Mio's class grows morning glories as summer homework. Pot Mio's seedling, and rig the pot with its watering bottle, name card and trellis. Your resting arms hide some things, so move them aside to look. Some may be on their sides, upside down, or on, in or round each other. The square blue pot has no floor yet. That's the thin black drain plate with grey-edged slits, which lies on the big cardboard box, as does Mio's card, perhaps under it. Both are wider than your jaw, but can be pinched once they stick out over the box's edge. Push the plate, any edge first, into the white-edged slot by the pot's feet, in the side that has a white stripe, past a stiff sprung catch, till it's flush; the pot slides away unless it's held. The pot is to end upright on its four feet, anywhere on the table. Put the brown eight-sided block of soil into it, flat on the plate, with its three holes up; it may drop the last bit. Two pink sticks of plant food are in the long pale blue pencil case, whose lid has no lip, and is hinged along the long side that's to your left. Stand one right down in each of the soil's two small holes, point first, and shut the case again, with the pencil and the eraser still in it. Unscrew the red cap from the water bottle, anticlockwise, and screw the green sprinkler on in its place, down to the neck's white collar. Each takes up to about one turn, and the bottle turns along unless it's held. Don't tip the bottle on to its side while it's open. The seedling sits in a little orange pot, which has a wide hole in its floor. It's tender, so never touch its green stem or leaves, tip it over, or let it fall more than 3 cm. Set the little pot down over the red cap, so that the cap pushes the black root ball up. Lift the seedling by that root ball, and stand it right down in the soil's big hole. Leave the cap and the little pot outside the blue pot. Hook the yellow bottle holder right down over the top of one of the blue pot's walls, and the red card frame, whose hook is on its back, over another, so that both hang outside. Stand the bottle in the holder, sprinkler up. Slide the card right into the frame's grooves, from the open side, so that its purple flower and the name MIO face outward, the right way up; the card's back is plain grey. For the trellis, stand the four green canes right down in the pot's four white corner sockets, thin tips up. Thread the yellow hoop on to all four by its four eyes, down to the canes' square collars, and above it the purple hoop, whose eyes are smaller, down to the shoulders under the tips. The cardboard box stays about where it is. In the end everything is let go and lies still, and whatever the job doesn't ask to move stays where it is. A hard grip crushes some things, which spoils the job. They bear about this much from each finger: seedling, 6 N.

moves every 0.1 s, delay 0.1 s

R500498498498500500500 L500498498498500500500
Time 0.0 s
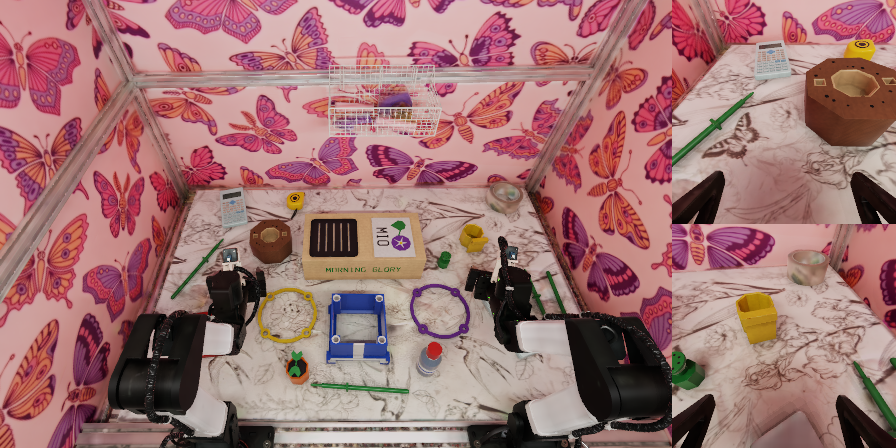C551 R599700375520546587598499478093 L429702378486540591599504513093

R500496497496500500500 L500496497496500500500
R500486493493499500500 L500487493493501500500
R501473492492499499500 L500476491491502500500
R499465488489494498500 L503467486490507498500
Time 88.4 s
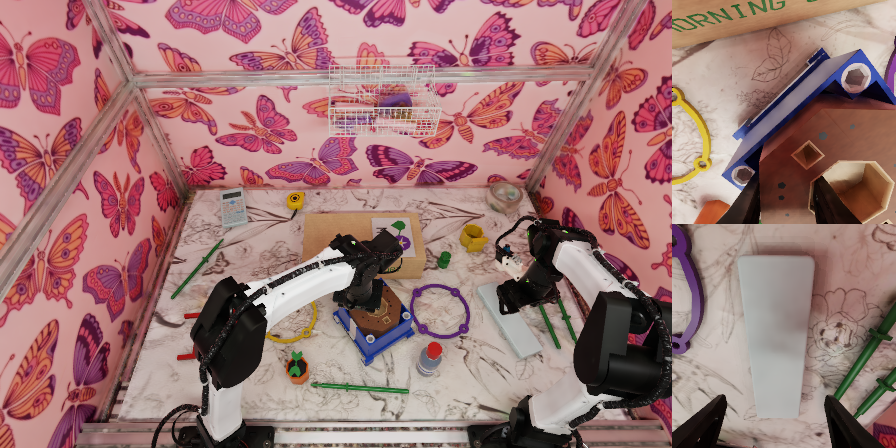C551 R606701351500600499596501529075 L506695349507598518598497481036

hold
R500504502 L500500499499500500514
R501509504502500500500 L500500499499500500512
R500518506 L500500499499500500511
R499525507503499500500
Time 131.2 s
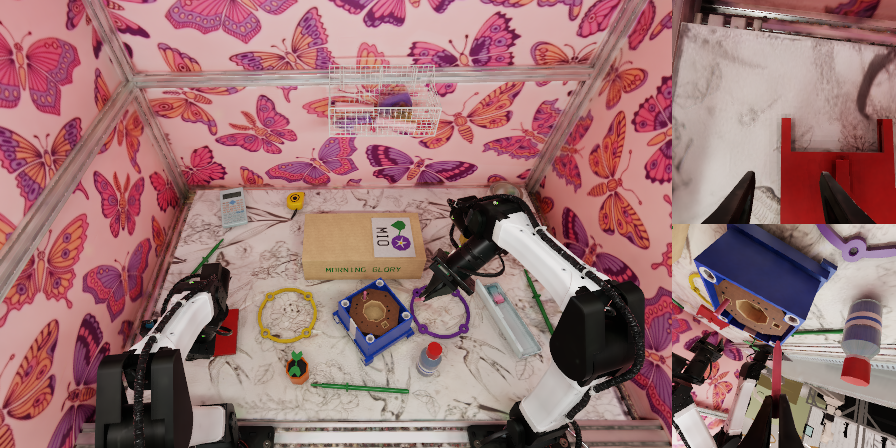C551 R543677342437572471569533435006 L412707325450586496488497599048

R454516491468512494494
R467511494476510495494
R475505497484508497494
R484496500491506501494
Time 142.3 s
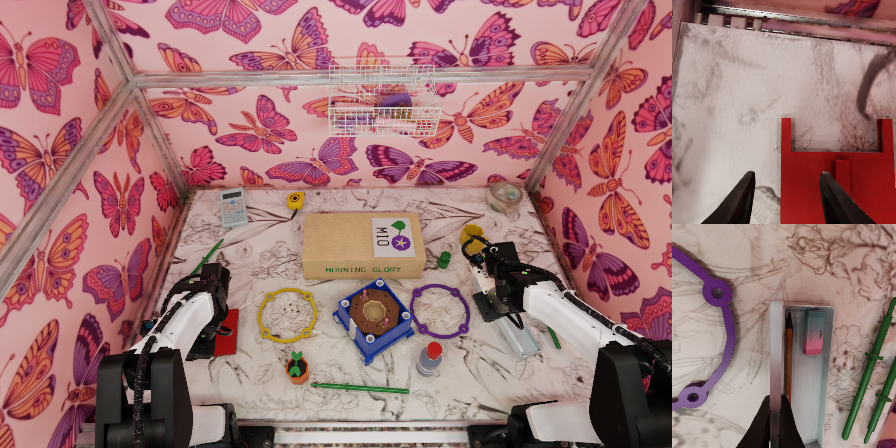C551 R593703354518594531593474527007 L412707325450586496488497599048

R495498498492497526500
R496497498491497530500
R496497497491496531500
R495497497491496531500
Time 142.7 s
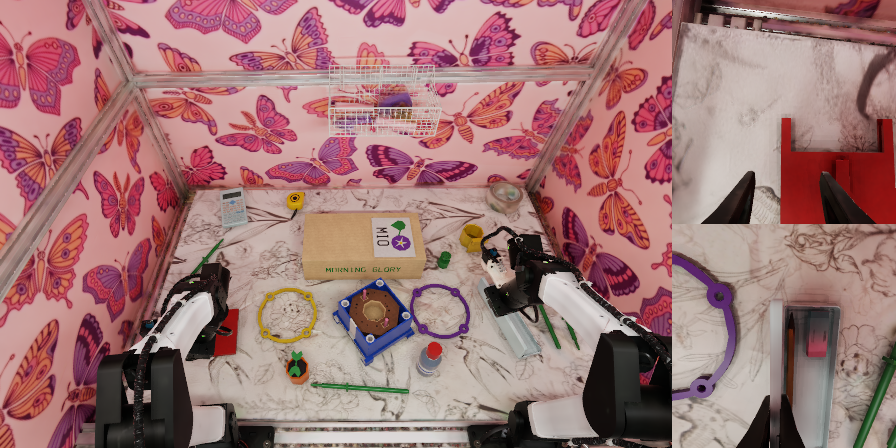C551 R596703355497597525597496525007 L412707325450586496488497599048

R496497497491495531500
R496497496491496531500
R496497496491496531500
R496497495492496531500
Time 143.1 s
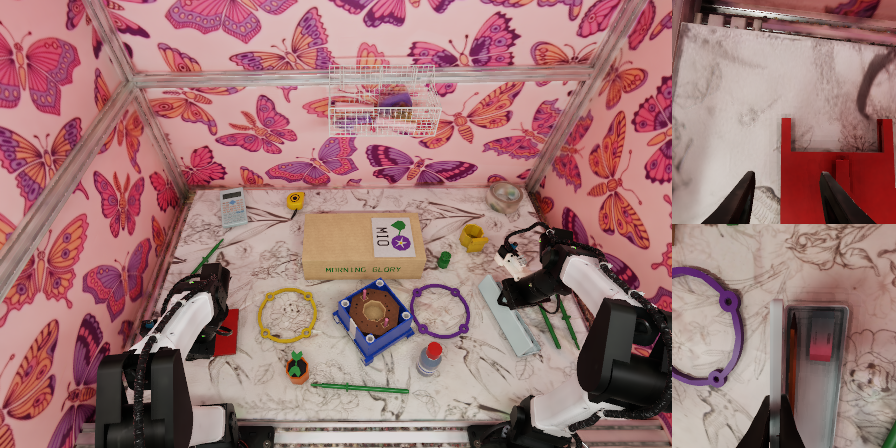C551 R599703356474595519595521524007 L412707325450586496488497599048

R496496494491497532500
R496497493491497531500
R496497493491498531500
R497498493493498524500
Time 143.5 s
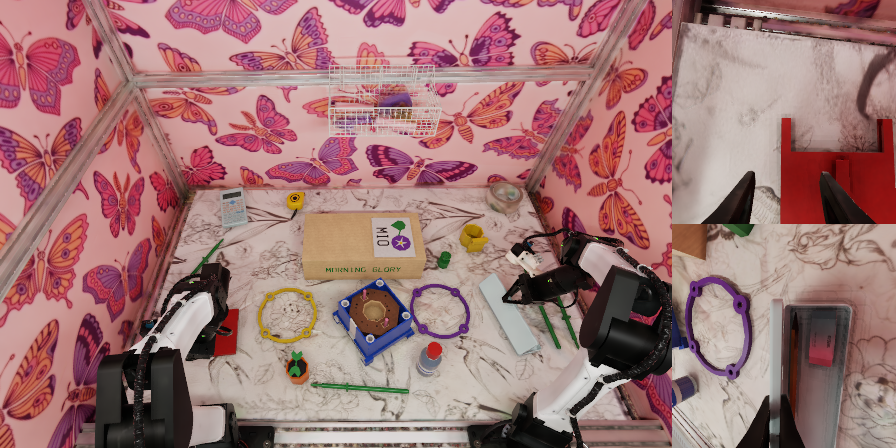C551 R603705358446583512583551521007 L412707325450586496488497599048

R498500494495497518500
R497500495497497510500
R498501495499497505500
R497500495499498503500
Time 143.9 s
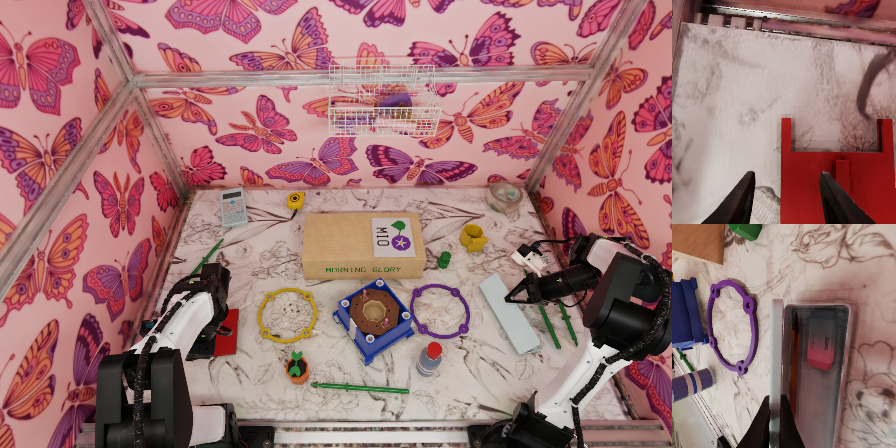C551 R604706358435575509575563520007 L412707325450586496488497599048

R497500495499498503500
R497500495499498503500
R497500495499498503500
R497500495499498503500
R497500496499499503500
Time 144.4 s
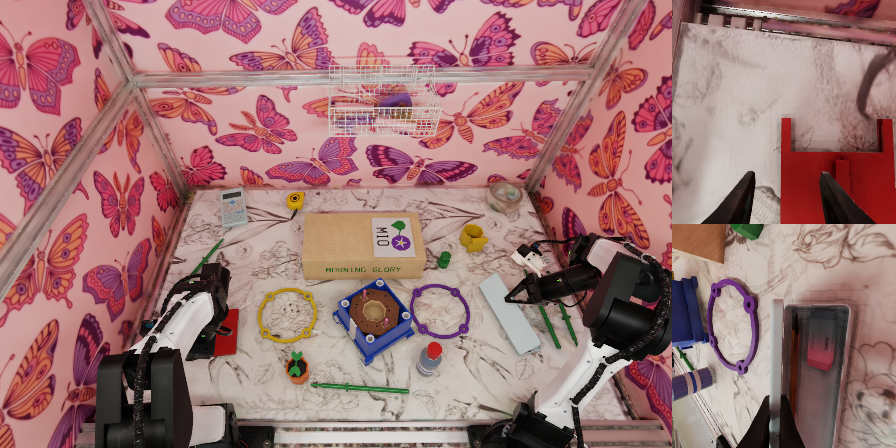C551 R604706358434575508575563521007 L412707325450586496488497599048

R497500496499499503500
R498500497
R498500498
hold
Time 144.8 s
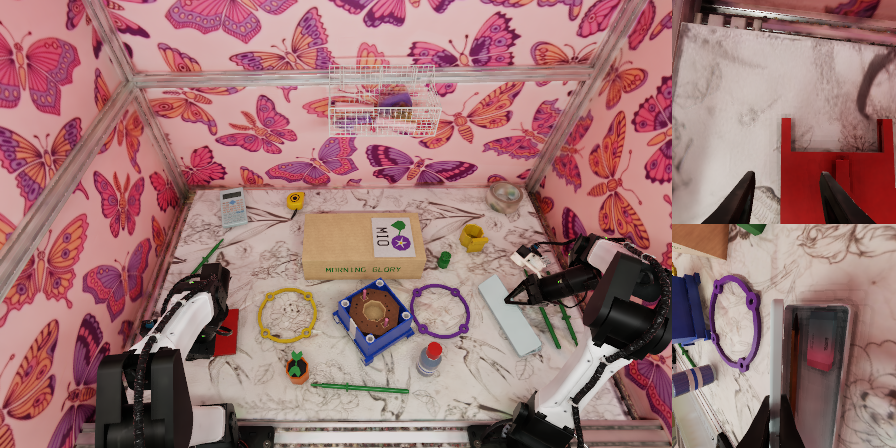C551 R604706357433574507573564522007 L412707325450586496488497599048

hold
hold
R499500500499501500517
R499500500499501500517
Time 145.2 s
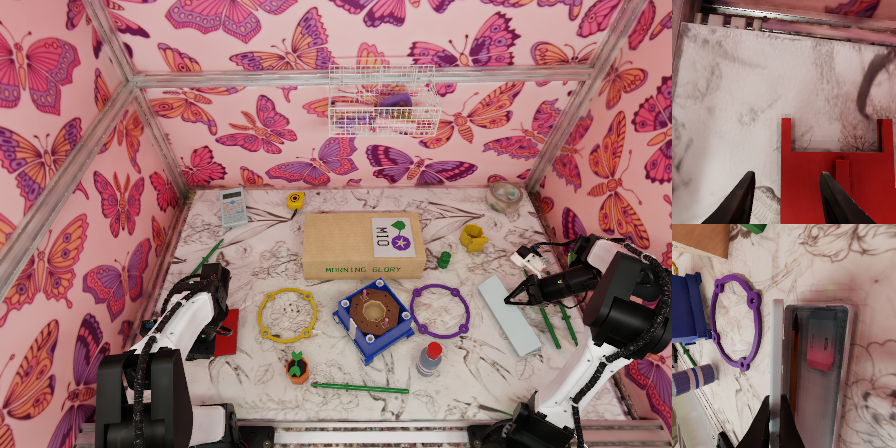C551 R604706357433573507573565522010 L412707325450586496488497599048

R499499500499501500511
hold
hold
hold
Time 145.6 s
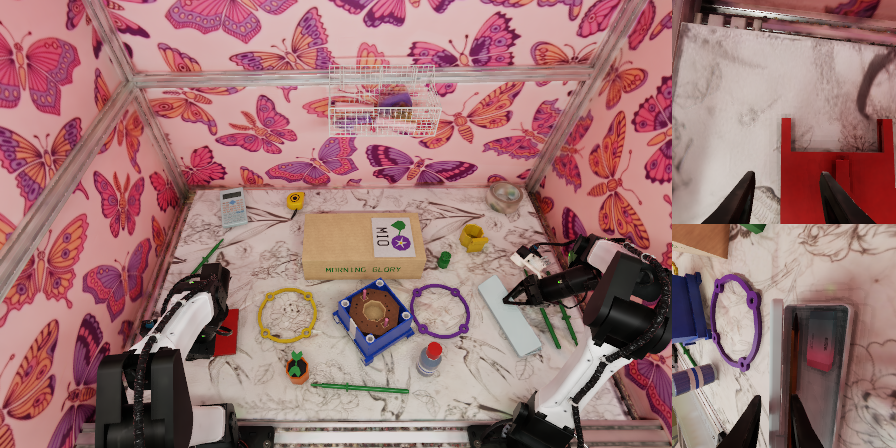C551 R604706357432573507573565522023 L412707325450586496488497599048

R502494497498500501500
R506489495
R510482493498500500500
R515477492
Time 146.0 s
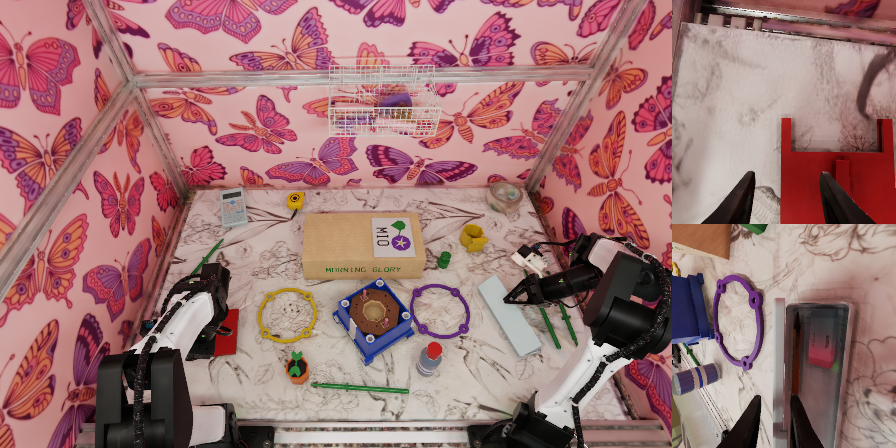C551 R604705357432573507573566520023 L412707325450586496488497599048

R509482497503499491500
R503488503508497482500
R491490504510497473500
R484489505512499466500
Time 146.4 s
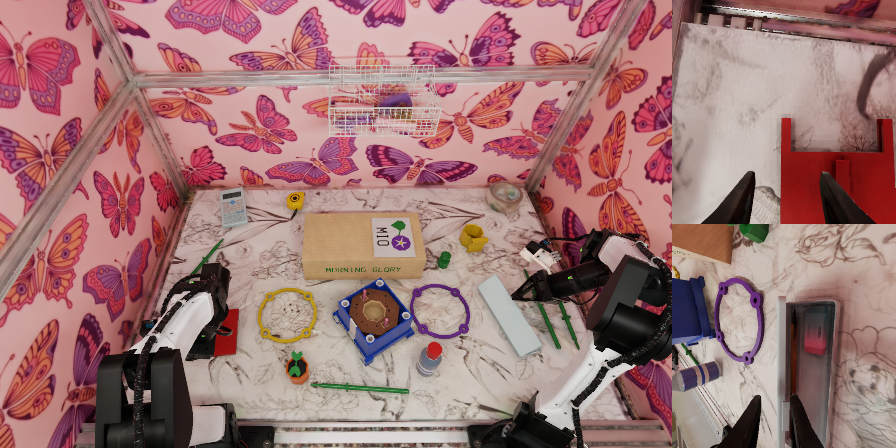C551 R607701357435575509575563520023 L412707325450586496488497599048

R485493503509501471500
R491498503507504477500
R505512507504505486500
R513523508503505492500
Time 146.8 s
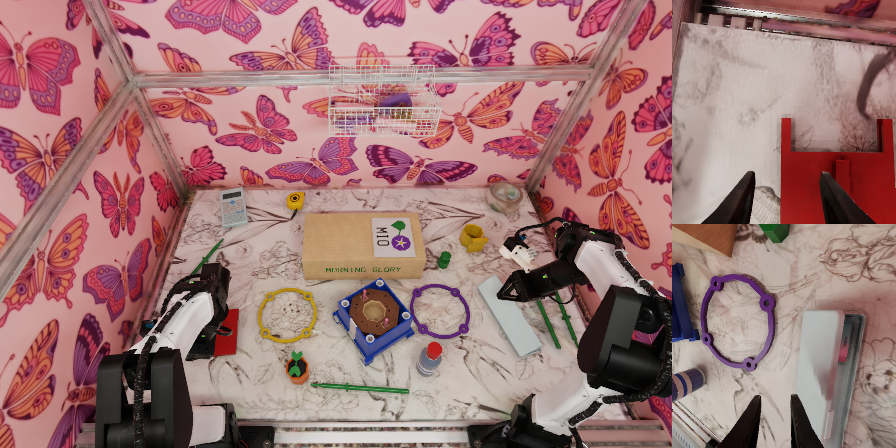C551 R597696356456589514587539529023 L412707325450586496488497599048

R521527510504504490500
R525530512505502486500
R524530512507502482500
R521528514508502480500
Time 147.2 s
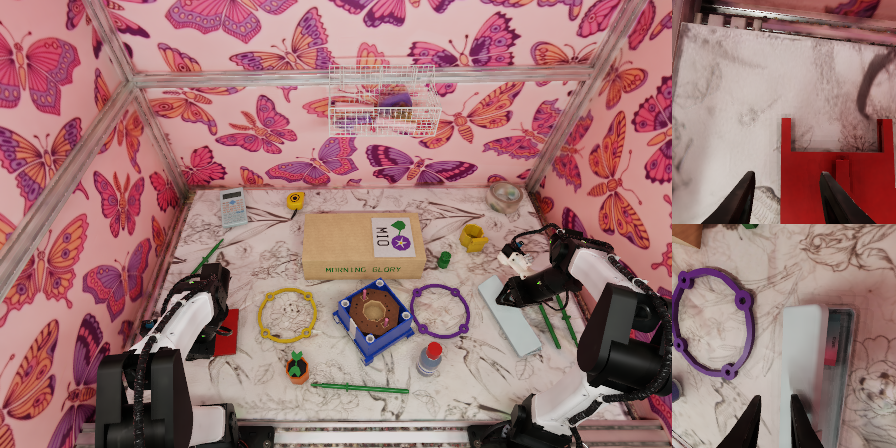C551 R599703356460591515590535527023 L412707325450586496488497599048

R514523510507501483500
R509516509506501486500
R506507506505501491500
R504505502502501494500
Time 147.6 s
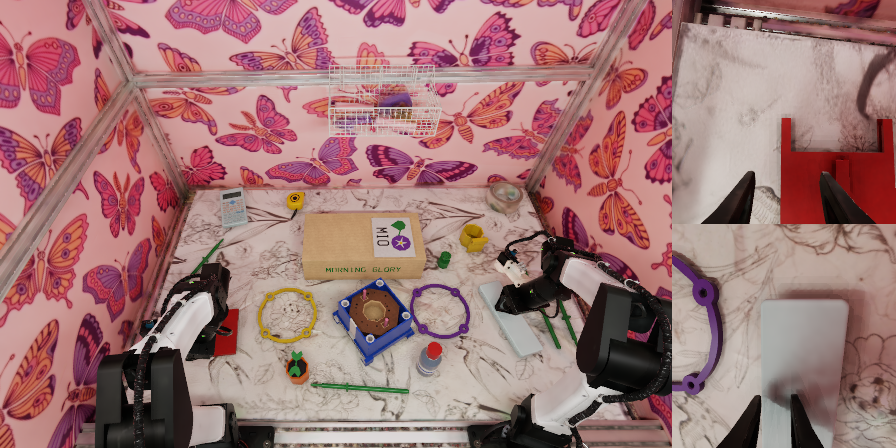C551 R601711356471594517593524527023 L412707325450586496488497599048

R504505501501501495500
R504505501501500495500
R504505501501500495500
R504505501501500495500
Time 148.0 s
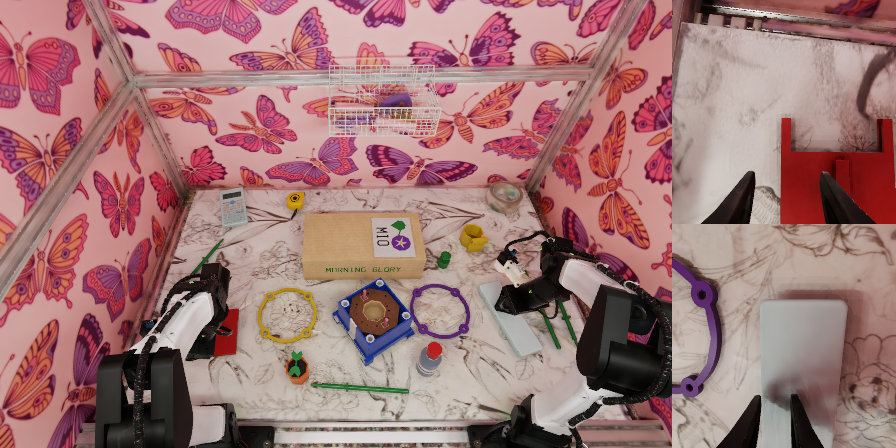C551 R601711356472594518594523526023 L412707325450586496488497599048

R504505501501500495500
R504505501501500495500
R504505501501500496500
R504504501501500497500
R504504501
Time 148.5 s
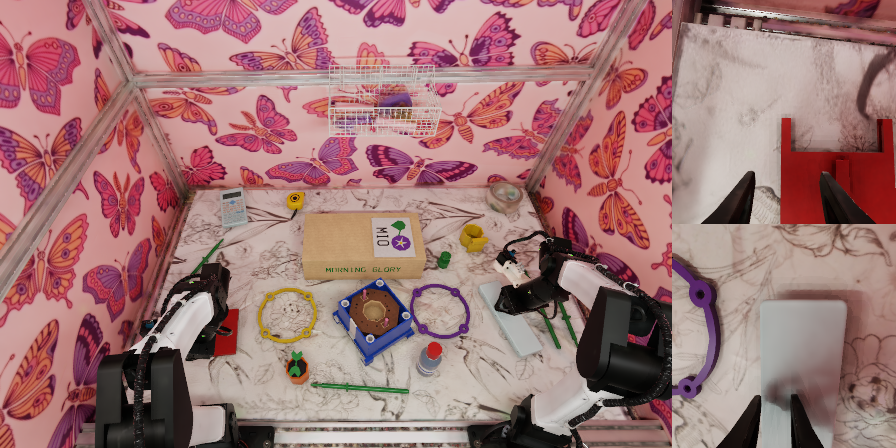C551 R601711356474595519594521527023 L412707325450586496488497599048

R504504501
R504504501
R504504501
R504504501
R503499498499500498500 L498504502501500500483
R502493496498500498500 L496507504502501500483
R501476491499499499500 L490516506503501500491
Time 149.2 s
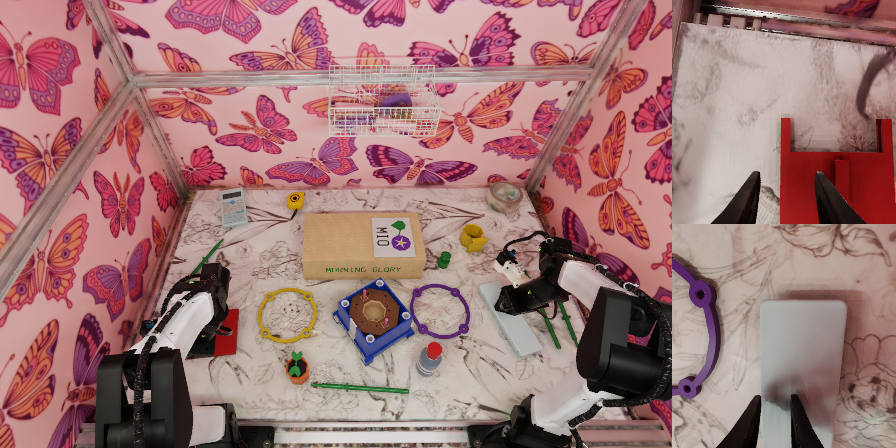C551 R601711356474595519594521527023 L412707326449586497488497599036

R501459488500498500500 L486523506504501500500
R500434486512493502500 L484526505
R499418487523489504500 L485526507503502500500
R497411481529486506500 L488521505501502500500
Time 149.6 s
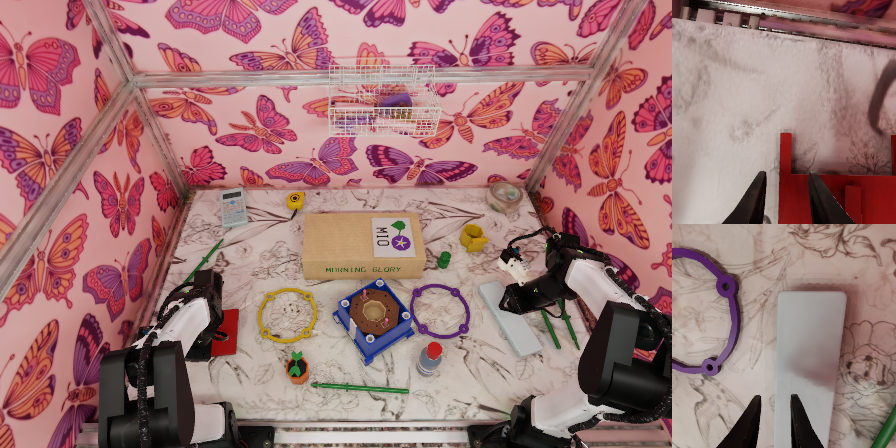C551 R601700353474594521593520530023 L408713325449586497487495599031

R492411478530483507500 L491518503
R497439489523485502500 L496511500499502499500
R502465500515489497500 L499507498498502499500
R501485505508493498500 L500504499
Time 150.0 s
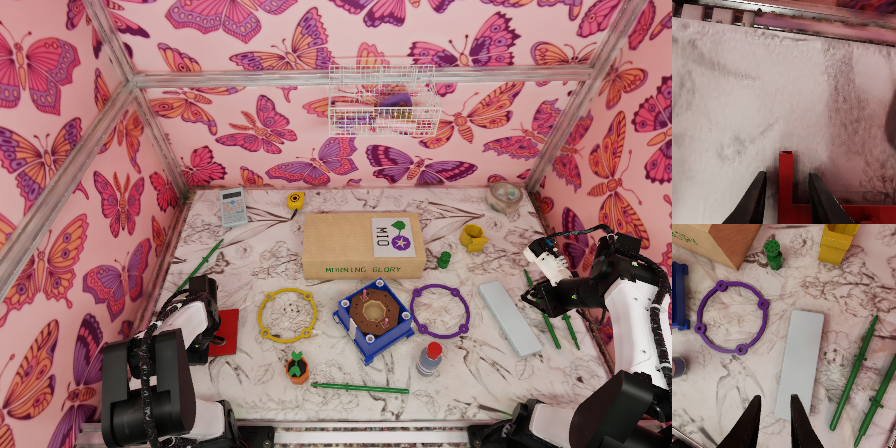C551 R602678347470586541590512542023 L405718325449586497487496599031

R501490506506496499500 L500503499
R501489506505497499500 L500503499
R501488506505498500500 L500503499
R501488506505498500500 L500503499
